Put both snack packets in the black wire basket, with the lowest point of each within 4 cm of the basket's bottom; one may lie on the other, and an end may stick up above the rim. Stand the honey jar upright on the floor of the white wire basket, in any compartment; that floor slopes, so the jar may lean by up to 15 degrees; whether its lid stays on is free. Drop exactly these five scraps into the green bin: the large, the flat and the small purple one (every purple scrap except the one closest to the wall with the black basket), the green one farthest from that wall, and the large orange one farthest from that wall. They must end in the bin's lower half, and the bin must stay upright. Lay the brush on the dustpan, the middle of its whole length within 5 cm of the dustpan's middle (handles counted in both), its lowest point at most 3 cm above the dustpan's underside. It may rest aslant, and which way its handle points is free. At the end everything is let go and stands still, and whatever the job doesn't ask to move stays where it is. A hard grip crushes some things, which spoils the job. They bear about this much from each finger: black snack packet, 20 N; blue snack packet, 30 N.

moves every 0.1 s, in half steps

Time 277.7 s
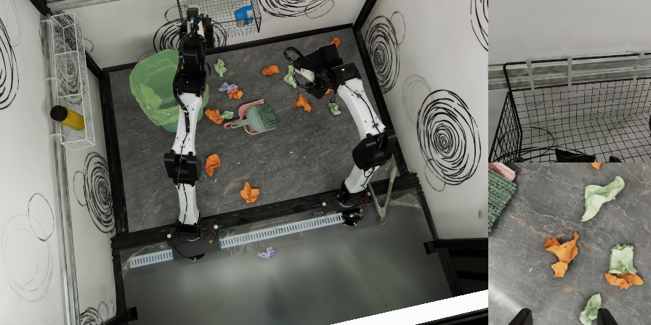C576 R564789395480593531559486580043 L465736429499511599600501501054

L494492501
L494492501
L492492501
L494492501504498501513
L494494501504498501513
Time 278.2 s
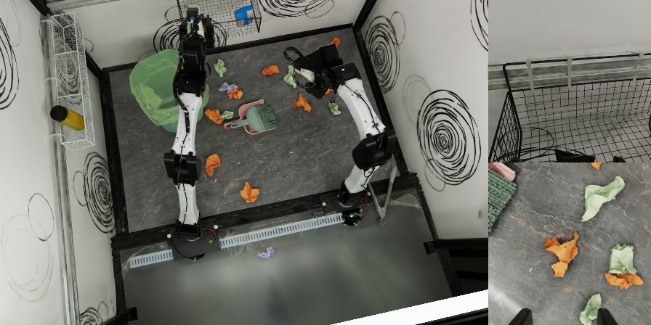C576 R564789395480593531559486580043 L466735429499511599600500501062

L494494501502498500507
L492494501
L492494501
L492494501
L492494501
L492494501
L494494499
L494494501
L494494501
L494474465504496499500
L495454429506496499500
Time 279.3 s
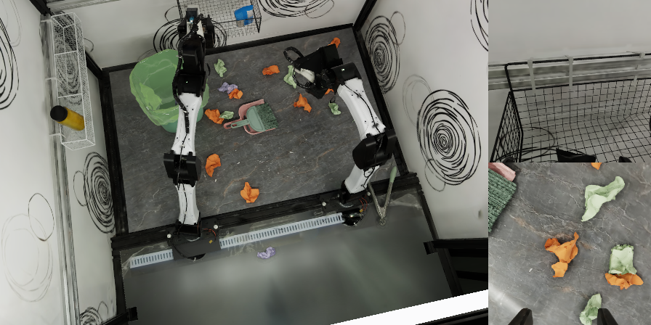C576 R564789395480593531559486580043 L465736428499512599600500501066

L508446380498500500500
L522430348494504499500
L550426331488512502500
L577434325481520504500
L586490332467526506500
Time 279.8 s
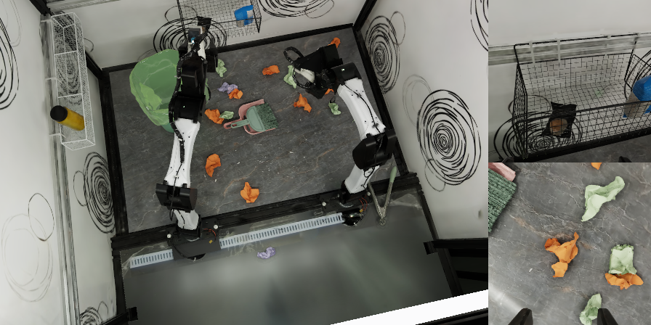C576 R564789395480593531559486580043 L471727400505522597600501495066

L579554343452526510500
L561612359438524514500
L554640366431524515500
L545640373433522516500
L537630374440522514500
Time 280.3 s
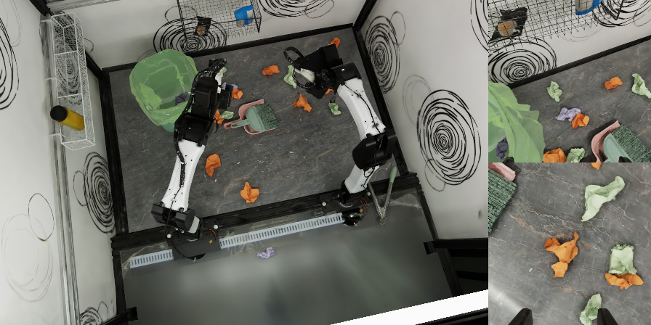C576 R564789395480593531559486580043 L482745377514555582598503481066

L526602390452518512500
L521580404460516511500
L511532447483508506500
L507500481500504502500
L503484496508502501500
